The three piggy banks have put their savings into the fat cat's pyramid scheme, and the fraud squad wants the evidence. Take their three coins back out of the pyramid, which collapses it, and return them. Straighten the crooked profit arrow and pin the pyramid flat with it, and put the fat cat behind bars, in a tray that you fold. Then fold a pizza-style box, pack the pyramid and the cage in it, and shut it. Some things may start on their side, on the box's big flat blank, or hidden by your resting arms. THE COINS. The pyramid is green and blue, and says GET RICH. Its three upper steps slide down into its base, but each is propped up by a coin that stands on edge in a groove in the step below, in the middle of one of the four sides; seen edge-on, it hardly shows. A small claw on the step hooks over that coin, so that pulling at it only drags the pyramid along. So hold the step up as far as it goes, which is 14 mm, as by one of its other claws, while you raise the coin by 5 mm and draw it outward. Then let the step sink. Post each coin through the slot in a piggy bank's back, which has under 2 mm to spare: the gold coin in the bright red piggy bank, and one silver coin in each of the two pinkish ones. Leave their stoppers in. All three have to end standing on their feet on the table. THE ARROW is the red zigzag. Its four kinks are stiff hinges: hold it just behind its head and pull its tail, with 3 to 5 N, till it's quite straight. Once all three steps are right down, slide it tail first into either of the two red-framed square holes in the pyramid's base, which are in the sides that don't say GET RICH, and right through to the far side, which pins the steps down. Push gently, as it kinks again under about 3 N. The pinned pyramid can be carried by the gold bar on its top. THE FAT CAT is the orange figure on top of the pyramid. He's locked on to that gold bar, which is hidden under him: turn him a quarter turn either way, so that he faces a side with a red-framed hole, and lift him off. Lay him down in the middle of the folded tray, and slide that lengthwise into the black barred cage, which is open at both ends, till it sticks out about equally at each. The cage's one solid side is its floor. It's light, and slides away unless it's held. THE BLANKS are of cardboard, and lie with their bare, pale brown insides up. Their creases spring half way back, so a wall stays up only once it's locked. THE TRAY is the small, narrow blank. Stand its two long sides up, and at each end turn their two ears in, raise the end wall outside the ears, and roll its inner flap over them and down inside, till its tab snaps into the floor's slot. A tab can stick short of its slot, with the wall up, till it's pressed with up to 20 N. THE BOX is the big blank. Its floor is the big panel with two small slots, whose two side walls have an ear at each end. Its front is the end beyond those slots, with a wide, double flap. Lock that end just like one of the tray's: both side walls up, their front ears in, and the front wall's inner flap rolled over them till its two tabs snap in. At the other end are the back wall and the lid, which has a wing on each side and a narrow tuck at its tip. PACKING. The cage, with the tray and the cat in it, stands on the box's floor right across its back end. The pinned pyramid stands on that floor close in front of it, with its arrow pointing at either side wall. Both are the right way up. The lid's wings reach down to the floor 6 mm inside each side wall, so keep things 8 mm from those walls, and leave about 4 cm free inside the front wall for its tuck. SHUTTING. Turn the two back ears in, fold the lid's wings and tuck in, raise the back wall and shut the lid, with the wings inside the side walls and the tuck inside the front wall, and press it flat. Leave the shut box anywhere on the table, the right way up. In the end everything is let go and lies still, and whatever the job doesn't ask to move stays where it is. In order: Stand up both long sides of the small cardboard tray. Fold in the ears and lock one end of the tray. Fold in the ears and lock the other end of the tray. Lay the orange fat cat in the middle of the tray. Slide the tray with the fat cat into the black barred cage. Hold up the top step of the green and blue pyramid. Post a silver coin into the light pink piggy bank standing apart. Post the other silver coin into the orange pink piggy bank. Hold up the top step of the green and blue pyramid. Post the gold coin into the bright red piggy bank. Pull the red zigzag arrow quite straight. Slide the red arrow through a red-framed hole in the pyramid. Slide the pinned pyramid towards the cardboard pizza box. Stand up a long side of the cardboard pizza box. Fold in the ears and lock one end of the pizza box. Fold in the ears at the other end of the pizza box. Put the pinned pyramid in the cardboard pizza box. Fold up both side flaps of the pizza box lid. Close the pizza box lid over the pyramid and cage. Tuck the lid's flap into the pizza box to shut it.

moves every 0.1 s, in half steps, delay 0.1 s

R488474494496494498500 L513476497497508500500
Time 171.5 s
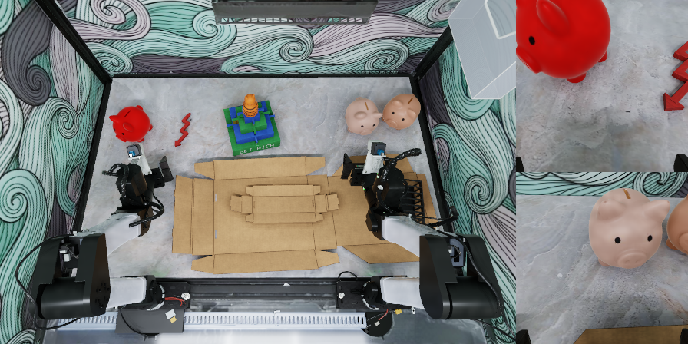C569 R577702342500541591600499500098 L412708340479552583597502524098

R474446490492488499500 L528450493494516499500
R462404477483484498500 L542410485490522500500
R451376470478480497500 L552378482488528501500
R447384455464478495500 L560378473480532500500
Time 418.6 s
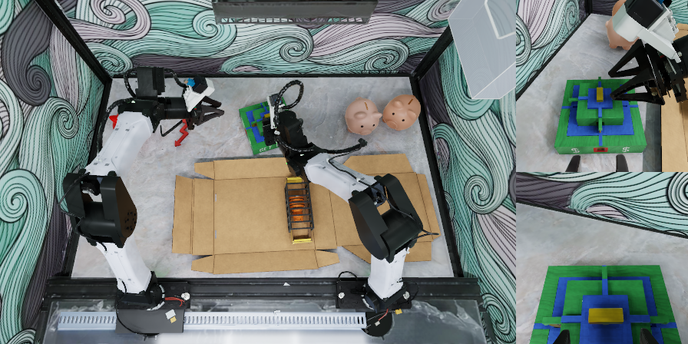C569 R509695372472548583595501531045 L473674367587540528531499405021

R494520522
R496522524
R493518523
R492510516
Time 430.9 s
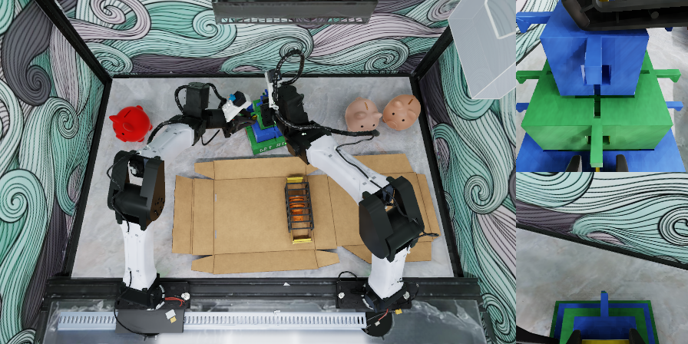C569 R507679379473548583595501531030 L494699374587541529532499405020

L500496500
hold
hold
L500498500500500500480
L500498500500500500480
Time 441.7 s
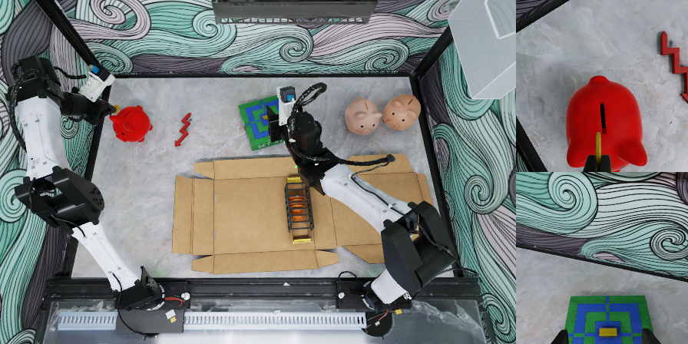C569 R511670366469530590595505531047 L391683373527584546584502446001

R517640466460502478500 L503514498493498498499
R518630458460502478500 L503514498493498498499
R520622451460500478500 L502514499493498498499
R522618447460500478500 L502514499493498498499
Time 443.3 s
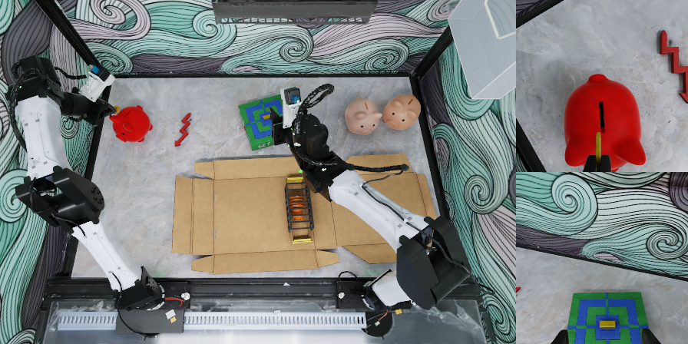C569 R513664361469530590595505531047 L391683372527585545585501447001

R515640468460502478500 L502512499
R515640468460502478500 L502512499
R514638469460500478500 L502512499
R515638468462500477500 L502512499
R515638468462500477500 L502512499
R515638468462500477500 L502512499
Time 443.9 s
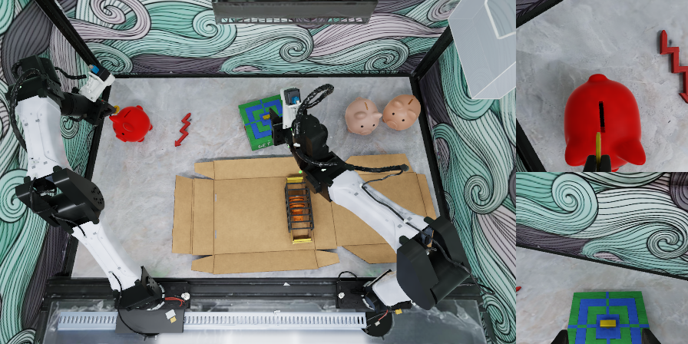C569 R513665360469530590595505531047 L391683372527585545585501447001

R514634469462500477500 L502512499
R514634469462500477500 L502512499
R513624472464500480500 L502512499
R512612476467502480500 L502510499
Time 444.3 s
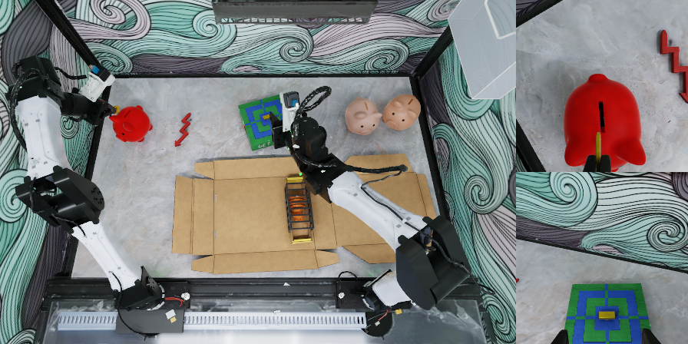C569 R513668359469534589595504531047 L391684372527585544585500447001

R513610477468502482500 L502506499
R513608477468502482500 L501502502
R513608477468502482500
R513608477468502482500
R513606477468502482500
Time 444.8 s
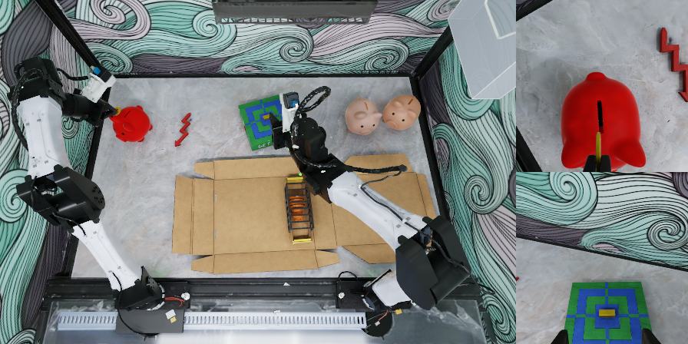C569 R513668359469534589595504531047 L391685372528586543585499447001

R513606477468500482500
R511606479470500481500
R511604479471500482500
R511604479471500482500
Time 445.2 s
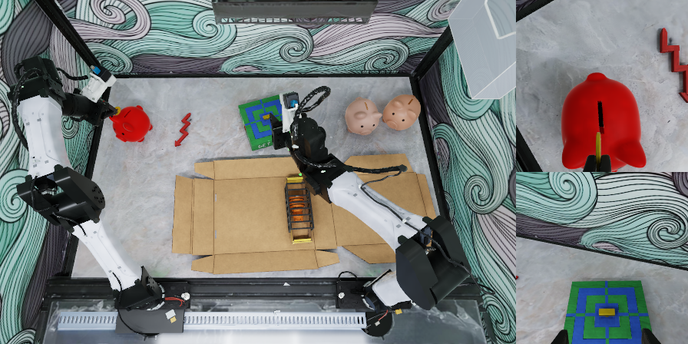C569 R513669359470534589595504531047 L391685372528586544585499447001

R511604479471500482500
R511604479471500482500
R511604479471500482500
R511596481472500484500
R509580485476500486500
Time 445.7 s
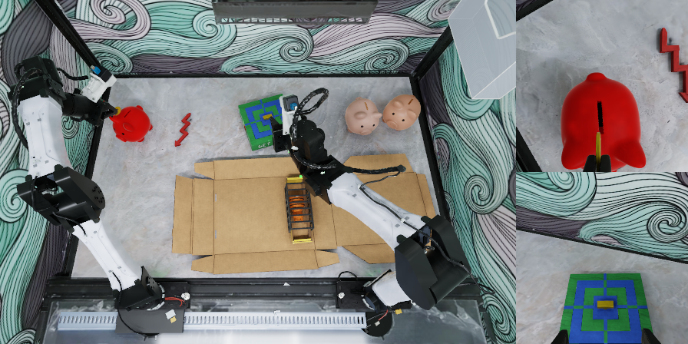C569 R514675358471540587595503531047 L391685372528586543585499447001

R506554488483500491500
R504534492488500494500
R502528493489500496500
R502528493491500495500
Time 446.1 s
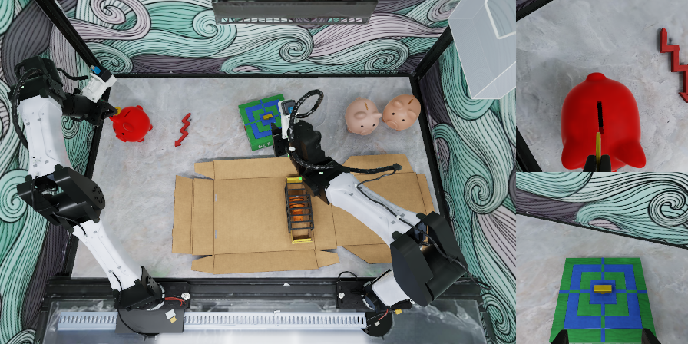C569 R514678357472544585595502531047 L391685372528586543585499447001

R502528493491500495500
R502526493491500495500
R502526493491500495500
R502526493491500495500 L501510502
R504526495491500495500 L504520505497498500499
R504526495491500495500 L505526506496498501499
R504524495492500496500 L506532505493498501499
R502520496493500498500 L504532505493498501499
R502520496493500498500 L505522506496496501499
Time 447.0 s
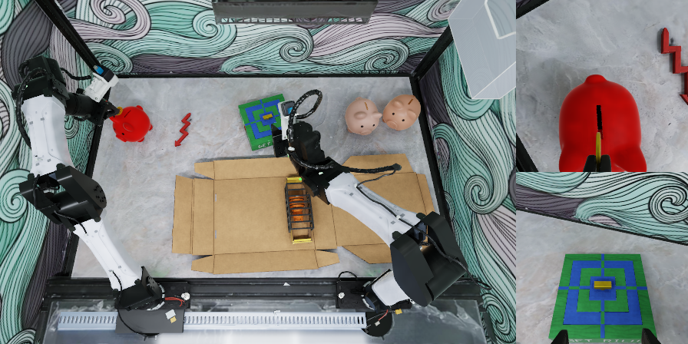C569 R514679357472545585595501531047 L392687373527586542585499448001

R502520496493500498500 L506510511498492504499
R502520496495500496500 L505502509501494504499
R502520496495500496500 L505504509501494504499
R502520496495500496500 L502508506500494503499
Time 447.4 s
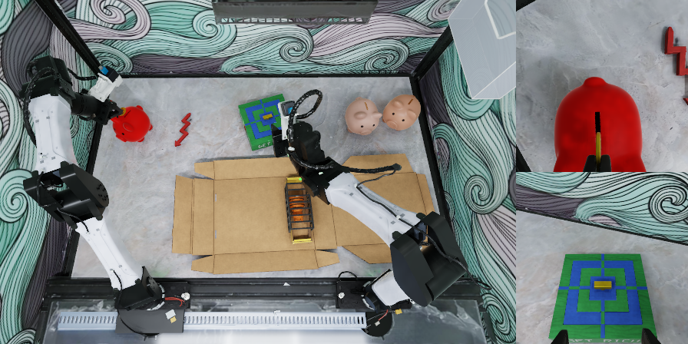C569 R514679357472545585595501531047 L394689375525587541586499450001

R502518496495500496500 L498508504
R502518496495500496500 L498506501
R500518497495500496500 L497504500
R503516498495500496500 L499504498
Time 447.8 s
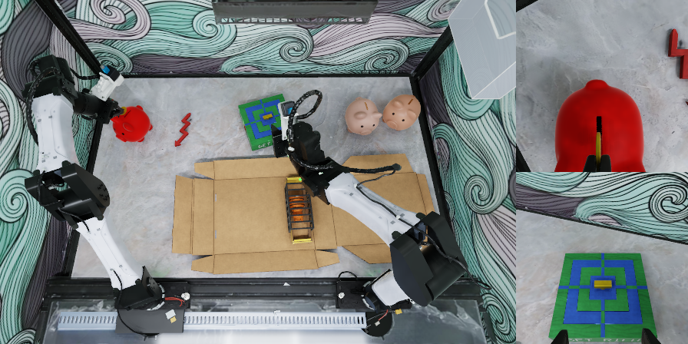C569 R514679356472545585595501531047 L394689375524588542588499452001

R503516498495500496500 L499504498
R503514498 L499504498
R502514499 L499504498
R502514499 L500504500
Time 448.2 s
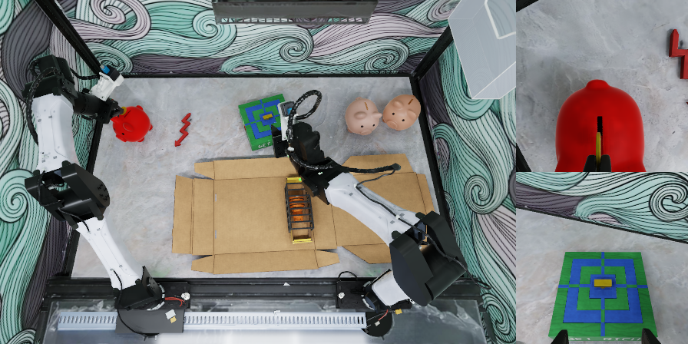C569 R514680356472546584595501531047 L394689375524588542588499452001

R502512499 L499504498
R502508499 L499504498
R502506499 L499504498
R502504499 L500504500
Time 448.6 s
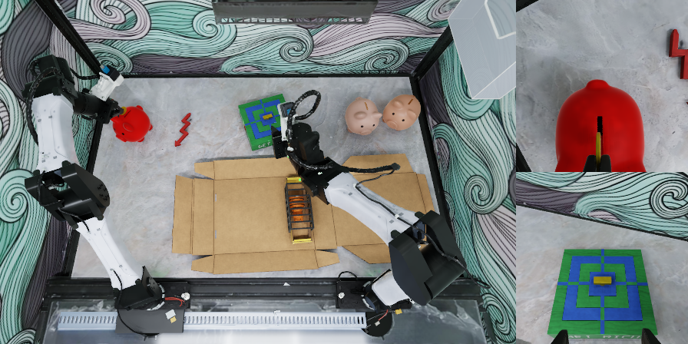C569 R515681356473547584595501531047 L394689375524588542588499452001

R500504500 L499504498
L500504497
L500504497
hold
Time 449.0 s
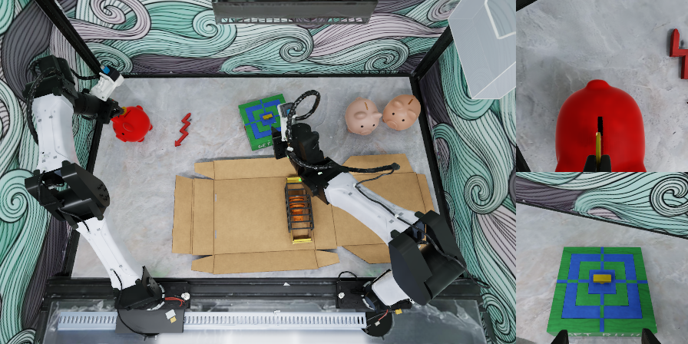C569 R515682356473548583595501531047 L394690375524588541588499452001

hold
hold
hold
L500496500
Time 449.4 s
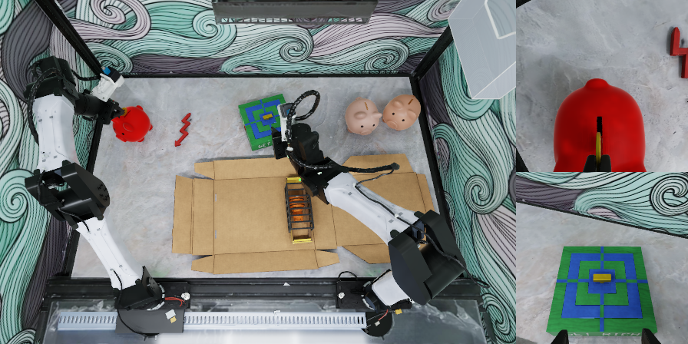C569 R515682356473548583595501531047 L394691375524588541588499452001

L500492500
L500490500
L500490500
L500490500
L500490500
L501494502
L504498505
L504504505
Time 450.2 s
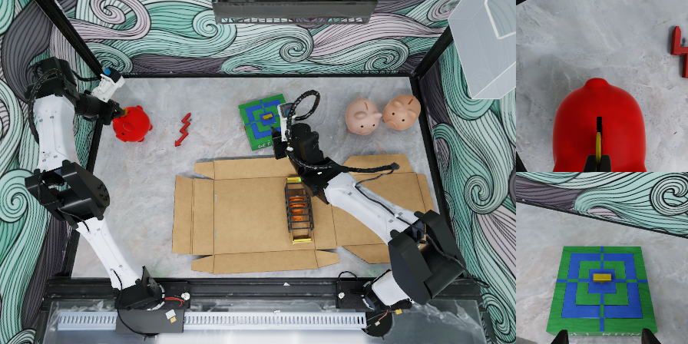C569 R515682356473548583595500531047 L394691375524588541588499452001

L504508505
L504508505
L502504503
L501504502
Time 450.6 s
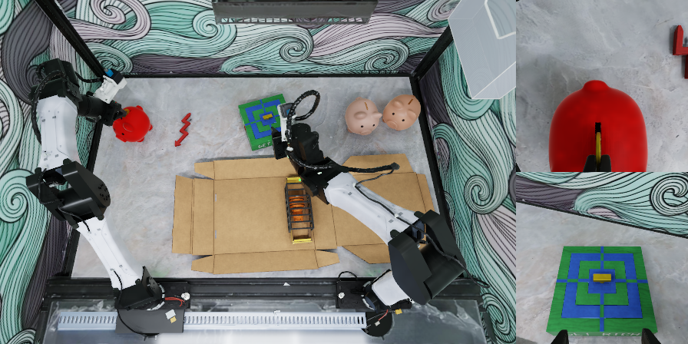C569 R515682356473548583595500531047 L394693376524588541588499452001

L501506502
L500500503
hold
hold
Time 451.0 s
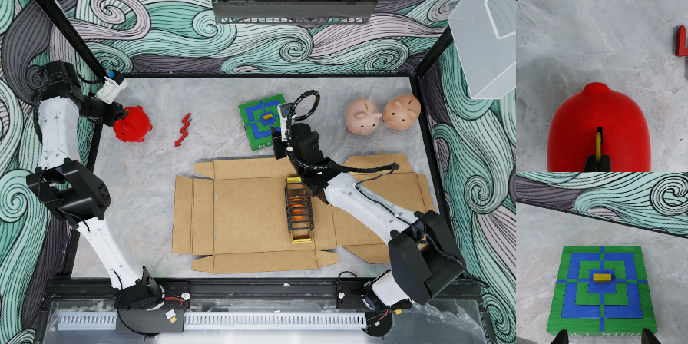C569 R515682356473548583595500531047 L394695376524588541588499452001

hold
hold
hold
hold
hold
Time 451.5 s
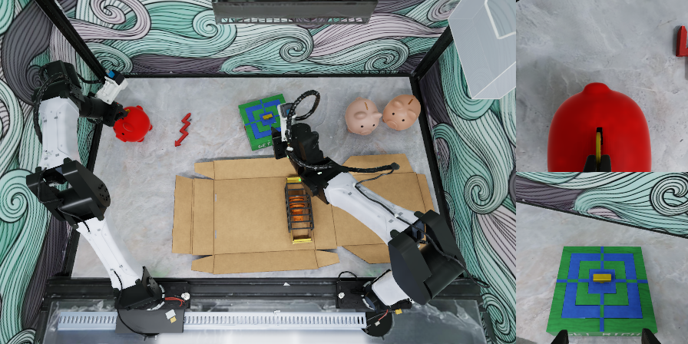C569 R515682356473548583595501531047 L394695376524588542588499452001

hold
hold
L500498497498500501514
L500498497498500501507
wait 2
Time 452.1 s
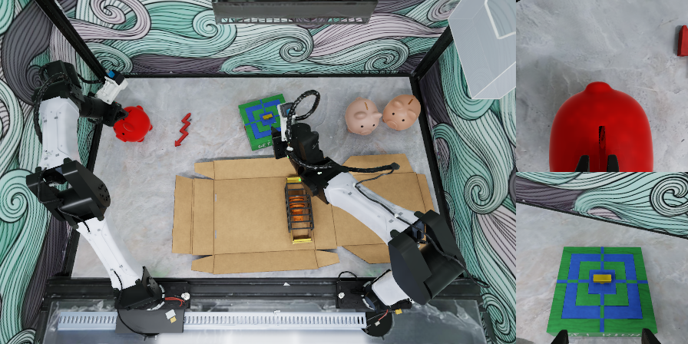C569 R515682356473548583595501531047 L394695376523588542588500452008

hold
hold
hold
hold
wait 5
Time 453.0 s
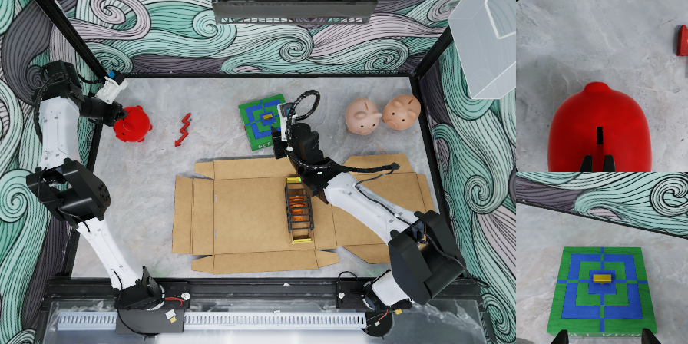C569 R515682356473548583595501531047 L394695376523588541588500452006

hold
L497478492499502498500
L495456481498502497500
L520422480504504495510
